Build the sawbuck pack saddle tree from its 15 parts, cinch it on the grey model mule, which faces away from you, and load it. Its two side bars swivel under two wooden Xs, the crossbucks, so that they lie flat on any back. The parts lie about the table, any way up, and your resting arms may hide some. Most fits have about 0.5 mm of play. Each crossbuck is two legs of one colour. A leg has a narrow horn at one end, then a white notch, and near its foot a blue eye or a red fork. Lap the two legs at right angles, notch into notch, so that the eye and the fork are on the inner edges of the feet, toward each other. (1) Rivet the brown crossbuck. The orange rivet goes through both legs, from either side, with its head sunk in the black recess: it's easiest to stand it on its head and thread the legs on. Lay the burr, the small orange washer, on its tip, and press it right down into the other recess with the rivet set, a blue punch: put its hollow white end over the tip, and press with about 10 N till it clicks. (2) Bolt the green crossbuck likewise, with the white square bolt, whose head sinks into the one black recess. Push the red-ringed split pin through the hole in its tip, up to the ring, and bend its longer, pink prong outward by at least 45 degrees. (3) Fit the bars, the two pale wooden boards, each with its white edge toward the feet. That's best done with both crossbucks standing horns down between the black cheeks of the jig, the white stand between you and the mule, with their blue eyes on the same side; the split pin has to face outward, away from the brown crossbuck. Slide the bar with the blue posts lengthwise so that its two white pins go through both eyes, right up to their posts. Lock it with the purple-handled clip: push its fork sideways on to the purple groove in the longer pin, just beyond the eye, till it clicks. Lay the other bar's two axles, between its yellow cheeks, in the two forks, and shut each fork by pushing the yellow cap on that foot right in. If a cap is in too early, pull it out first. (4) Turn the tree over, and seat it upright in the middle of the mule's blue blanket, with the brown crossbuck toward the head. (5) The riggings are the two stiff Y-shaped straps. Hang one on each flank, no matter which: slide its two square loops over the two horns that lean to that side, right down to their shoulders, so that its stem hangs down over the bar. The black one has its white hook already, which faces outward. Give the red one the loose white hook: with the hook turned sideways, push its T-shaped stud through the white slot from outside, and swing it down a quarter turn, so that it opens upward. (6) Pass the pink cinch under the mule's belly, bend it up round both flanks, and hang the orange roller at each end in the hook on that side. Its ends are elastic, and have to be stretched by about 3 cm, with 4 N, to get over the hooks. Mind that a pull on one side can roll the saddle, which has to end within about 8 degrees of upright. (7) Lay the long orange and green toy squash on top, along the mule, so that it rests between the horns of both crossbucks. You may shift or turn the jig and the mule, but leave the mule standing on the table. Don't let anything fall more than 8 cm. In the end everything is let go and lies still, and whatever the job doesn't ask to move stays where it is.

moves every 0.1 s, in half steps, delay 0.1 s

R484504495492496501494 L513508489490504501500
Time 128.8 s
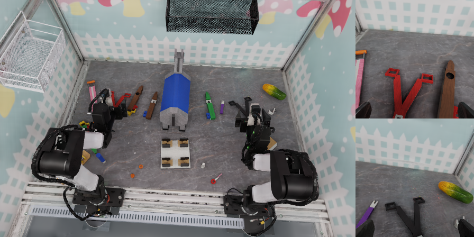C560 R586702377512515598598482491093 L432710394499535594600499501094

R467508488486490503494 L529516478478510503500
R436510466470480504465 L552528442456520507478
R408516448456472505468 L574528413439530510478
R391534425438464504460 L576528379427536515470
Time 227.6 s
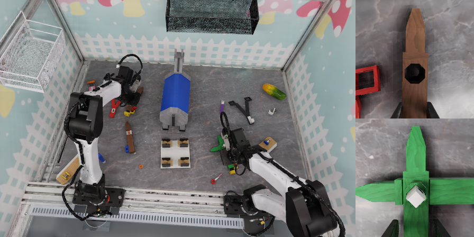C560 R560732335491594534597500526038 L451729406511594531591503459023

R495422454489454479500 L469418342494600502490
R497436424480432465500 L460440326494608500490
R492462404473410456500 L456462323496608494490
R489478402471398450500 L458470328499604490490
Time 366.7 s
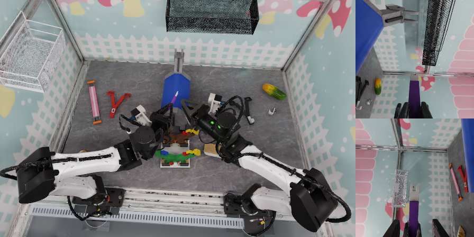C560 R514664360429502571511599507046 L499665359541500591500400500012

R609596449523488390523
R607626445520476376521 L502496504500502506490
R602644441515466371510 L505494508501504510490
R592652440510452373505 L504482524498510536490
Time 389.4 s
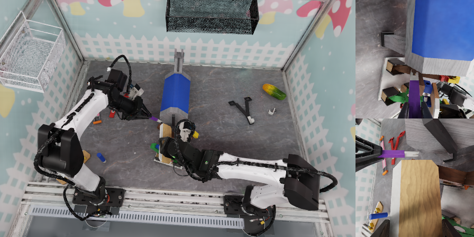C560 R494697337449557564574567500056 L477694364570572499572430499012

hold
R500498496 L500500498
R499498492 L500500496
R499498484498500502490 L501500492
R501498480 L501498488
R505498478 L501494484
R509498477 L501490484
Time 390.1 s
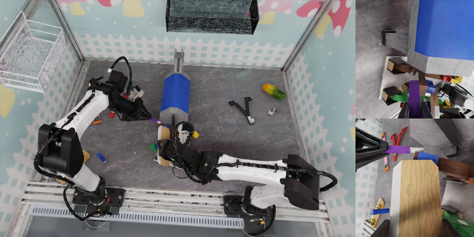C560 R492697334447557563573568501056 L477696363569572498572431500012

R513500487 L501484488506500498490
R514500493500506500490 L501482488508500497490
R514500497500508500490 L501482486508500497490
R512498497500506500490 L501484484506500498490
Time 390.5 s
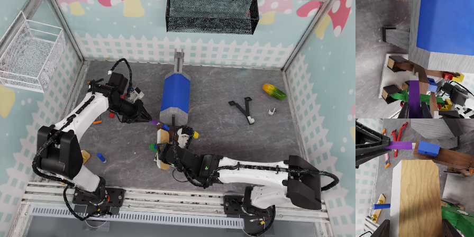C560 R492697331446557562573568501056 L477696361569572498572431500012

R512496499 L501484484
R512496503502506498490 L501484484
R512496505502506498490 L501484480
R510498505502506498490 L503484482
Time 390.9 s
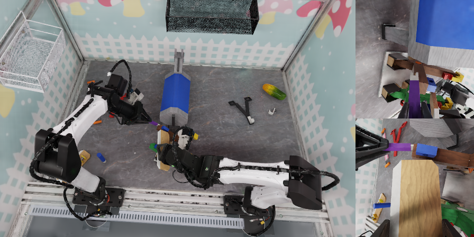C560 R492697330446557562573568500056 L477696359569572499572431499012

R510496505 L503486480
R508496505 L503486480
R506496504 L503486482
R502498502 L503486482
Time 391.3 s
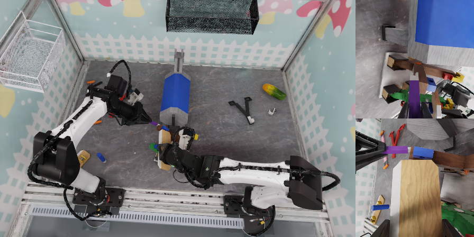C560 R493697330448557563573568499056 L477696359569572501572431498012

L501486482
L503486482
L503488482
L503492486
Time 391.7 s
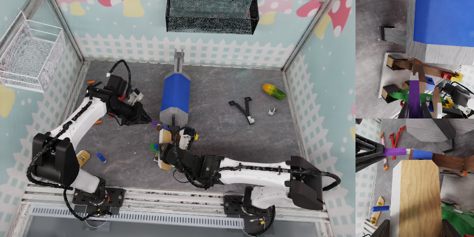C560 R493697331448557564573568499056 L477695359569572502572431497012

L501498488
L501500490
L501500492
L501500492
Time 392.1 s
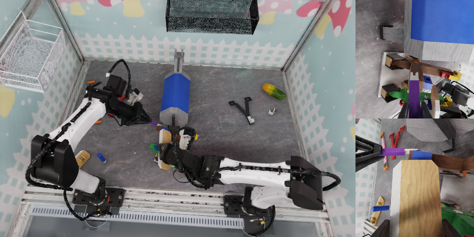C560 R493697330448557564573568499056 L477694358569572502572431497012

L502500494
L502500494
L502500496
hold
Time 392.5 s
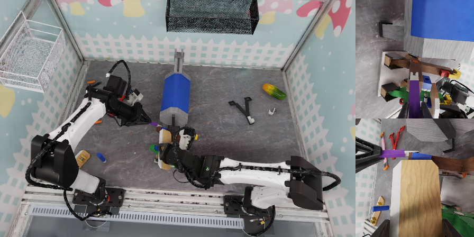C560 R493697330448557564573568499056 L477694357570572501572430498012

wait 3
R496500496
R494500494500502500490
R487498491500506500490
R485498489500510500490
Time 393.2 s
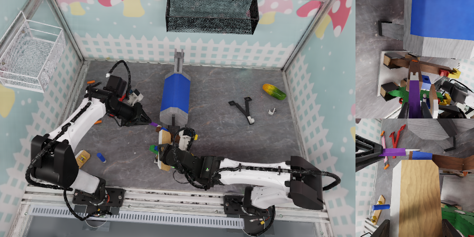C560 R493697329448557563573568499056 L477694357570571500571430498012

R481494489500512500490 L498502498
R483492491500514500490 L498502494
R488492497502514500490 L493502492502502500490
R494494500502514498490 L491500491
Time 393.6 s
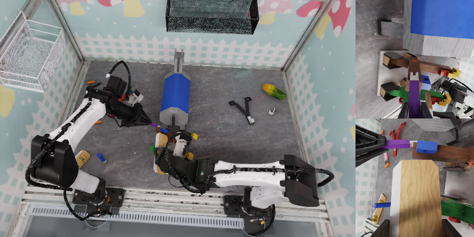C560 R489697326449558564573568497056 L477694356570571499571430498012

R500496504502510498490 L489500491502504502490
R502496506502508498490 L489500489
R503496508502506498490 L487500489502504502490
R500496506 L485500487502504502490
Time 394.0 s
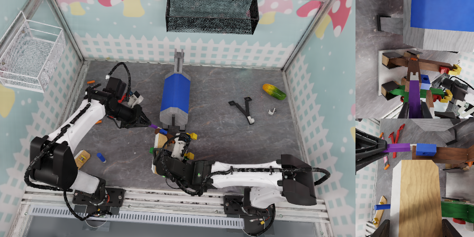C560 R489697326452558566573568494056 L477694354571571498571429497012

R500496506 L485500487
R500498506 L483500487502504502490
R500498504 L485500491
L485500493
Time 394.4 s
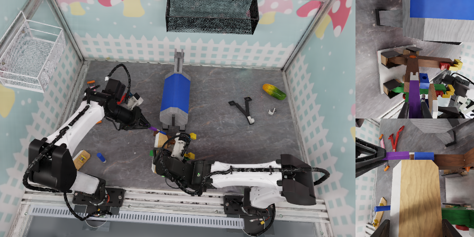C560 R489696326453557567573568494056 L476694352571571496571429495012

L488500499
L490500501
L490500503
L490500505
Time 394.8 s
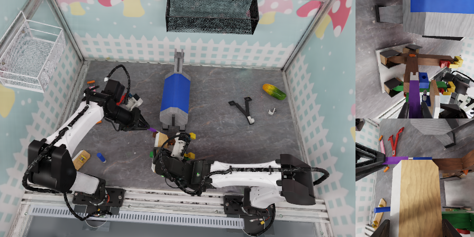C560 R489696326454557567574567493056 L476694351571571495570429494012

L490500505
L492500505
L494500504
L496500504
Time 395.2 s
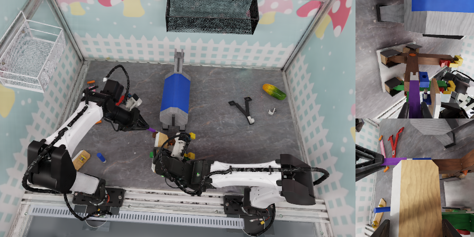C560 R489696326454557567574567493056 L475694351571571495570429494012

L496502506
L498502506
L498502506
L498502506
L498502506
L498502506
L498502504
L498500504
hold
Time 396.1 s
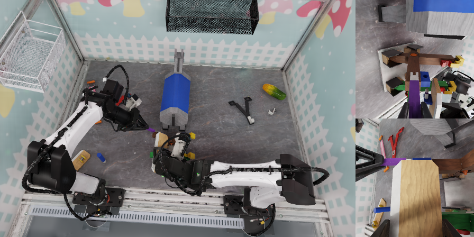C560 R489696326454557567574567493056 L475694351570571496571430494012

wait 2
R498504502502498502490
R496506502504498502490
R494510506508496501490
R495514510510496501490
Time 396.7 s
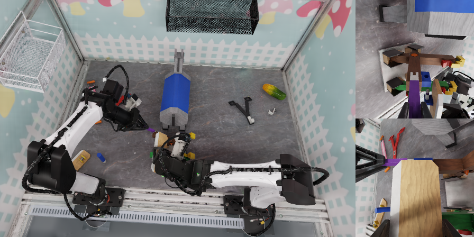C560 R488696327453557568573568494056 L474694351570572496571430495012

R499516512510496499490
R501510514508498499490
R503504512
R503504508
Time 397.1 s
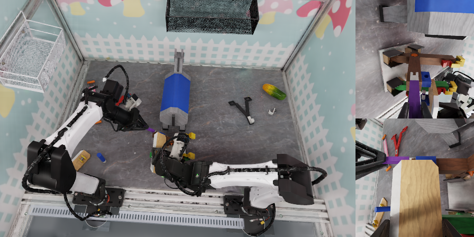C560 R487697327451555568573569497056 L474694351570572496571430495012

R507506508
R507508508
R507510508
R507508508
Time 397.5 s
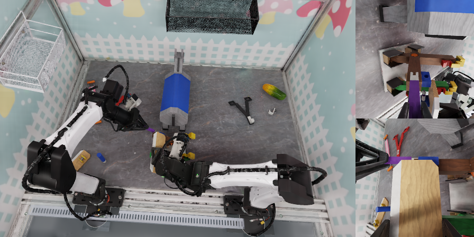C560 R487697327451554568573569498056 L474694351570572496571430495012

R504502506
hold
hold
hold
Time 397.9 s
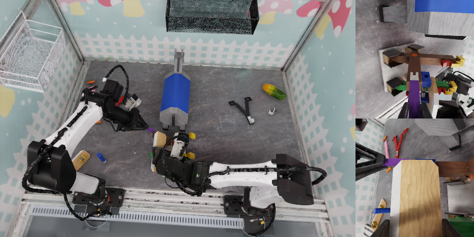C560 R488698328451553569573568499056 L474694351570572496571430495012

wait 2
R504500502
R506500504498500498490
R505498508
R503496508
hold
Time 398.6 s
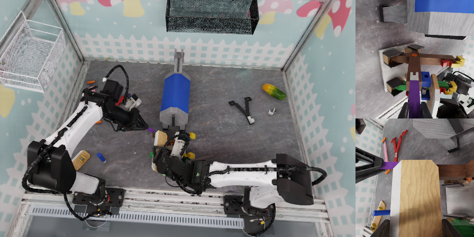C560 R489698329452554570573568498056 L474694351570572496571430495012

R498496496
R495496492
R495496492
R495496492
R498496494
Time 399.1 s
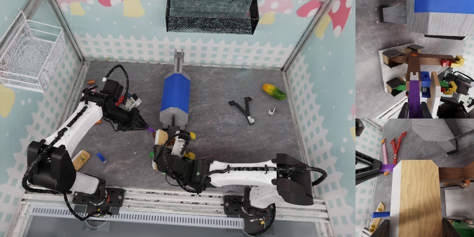C560 R489698330453554570574568498056 L474694351570572496571430494012

R498496496
R498494496
R498492498
R498492500
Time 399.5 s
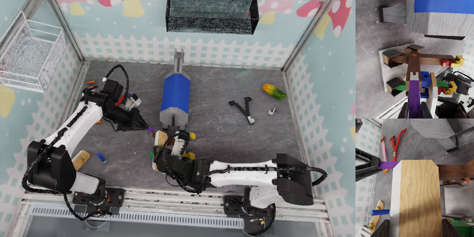C560 R489699329452555568574567498056 L474694351570572496571430494012

R498492502
R498494502
R498496500
hold
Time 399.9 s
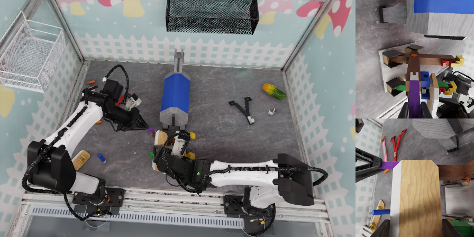C560 R489698329452555568574567498056 L474694351570572496571430494012

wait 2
R500498504
R499496508498500500490
R499496510
R501498514
R503504514
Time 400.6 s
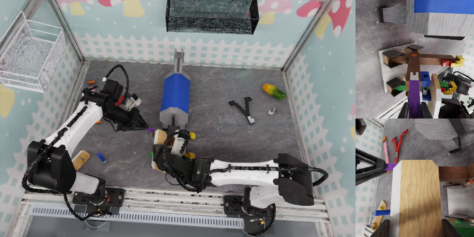C560 R488697330451554568573568498056 L474694351570572496571430494012

R503506512
R501506508
R500504504
R500504504
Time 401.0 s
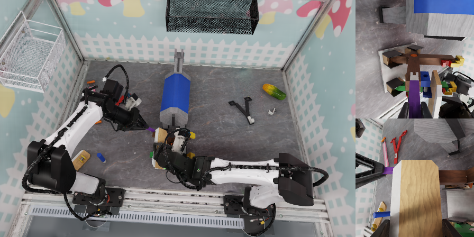C560 R489697331451555568573568498056 L474694351570571496571430494012

R500504504
R500504504
R500504502
hold
hold
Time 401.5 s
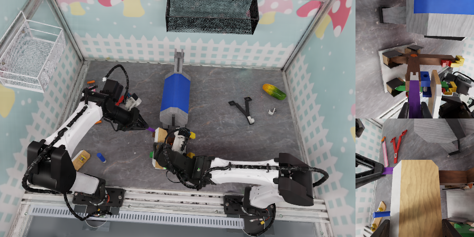C560 R489697332451555568574568498056 L474694351570571496571430494012

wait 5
R498504506
R499506510500502502490
R501506516
R501504518
R501504514
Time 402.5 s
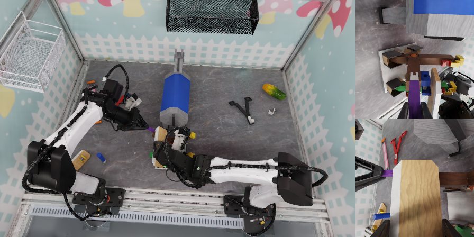C560 R489697333451555568573568497056 L474694351570571497571430494012

R499504512
R499506512
R501506510
R501504512
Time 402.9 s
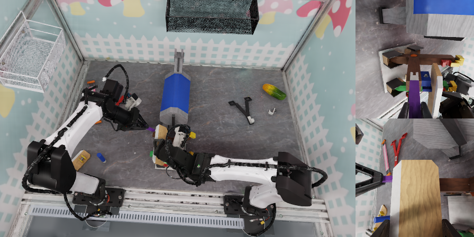C560 R489697335451555568572569497056 L474694351570571497571430494012

R501504514
R503504512
R503504510
R502504504
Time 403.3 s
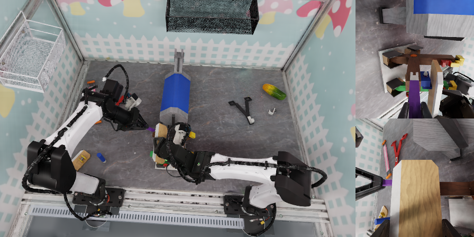C560 R489697337450555568572570496056 L474694351570571497571430494012

R502504502
R502504504
R502504504
R502504504
R502504502
R502504502
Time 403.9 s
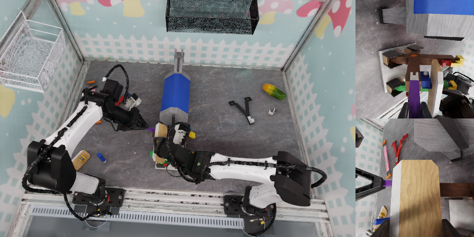C560 R489697337450554568572569497056 L474694351570571497571430494012

R502504502
R502504502
R504504502
R504504502
R504504502
R504504500
R504504500
R504504500
R504504500
R504504502
R504504500
R502502500
R502502500
R504502500
R502502500
R504502500
R502502500 L498494502498502500490
R502502500 L496488506498504500490
R502502500 L495478510498506500490
R502502500 L493470513498506500490
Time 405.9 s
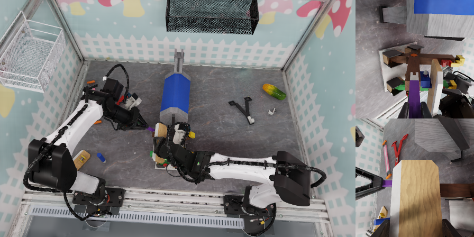C560 R488697337451554568572569497056 L474693352570572495572430495012

L499468508
L506470502
L510482495
L514490495
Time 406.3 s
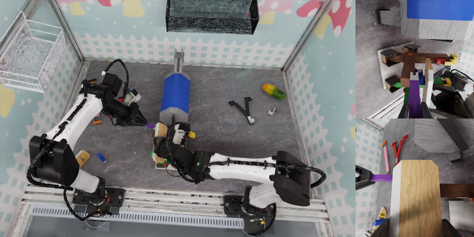C560 R489697337451554568572569497056 L474689353569572493571430494012

L512494497
L508494499
L504494504
L504494504
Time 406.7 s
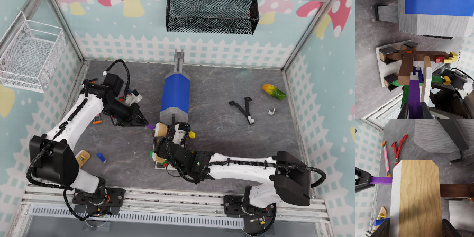C560 R489697337451554568572569497056 L475689352569572491572430495012

L504494504
L504494504
L504494504
L504494504
L502494504
L500494504
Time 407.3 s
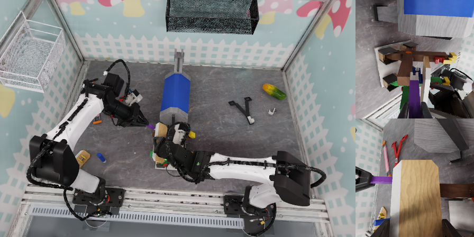C560 R489697337451554568572569497056 L475689352569572492572430495012

L500494502
L500494502
L500496502
L500496500
hold
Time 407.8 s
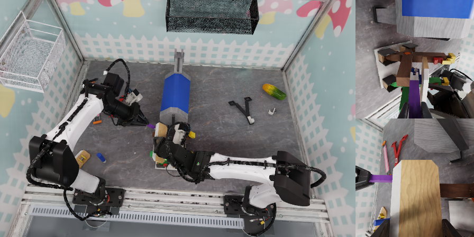C560 R489697337451554568572569497056 L475689353570571493571430494012

hold
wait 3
L500502498
L502504494
L503504490500500498490
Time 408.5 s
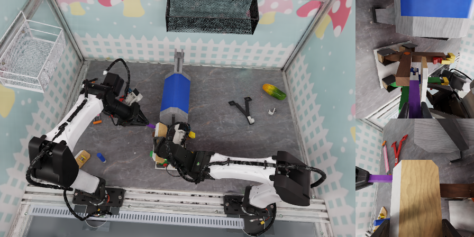C560 R489697337451554568572569497056 L476688353570571493571430494012

L505506488
L503510488
L501514490
L501514490
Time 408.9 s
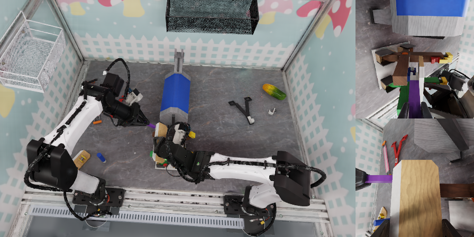C560 R489697337451554568572569497056 L476687352570571495571430493012

L501514492
L501514492
L499512492
L499510492
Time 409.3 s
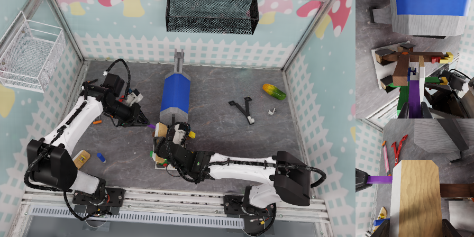C560 R489697337451554568572569497056 L476688352570571494571430493012

L500506496
hold
hold
hold
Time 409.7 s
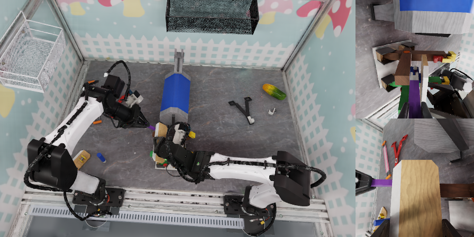C560 R489697337451554568572569497056 L476689351570571493571430494012

hold
L502502500
L506506500
L508510499
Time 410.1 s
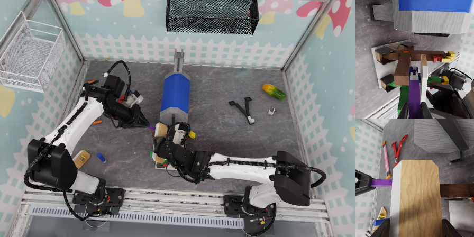C560 R489697337451554568572569497056 L476689351570571493571429494012

L512510499
L512510501
L514510501
L512512501500500502490
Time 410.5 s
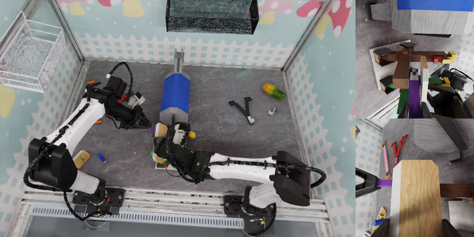C560 R489697337451555568573569497056 L478691351571571493570429494012

L514514501
L514516501
L516516501
L510512501
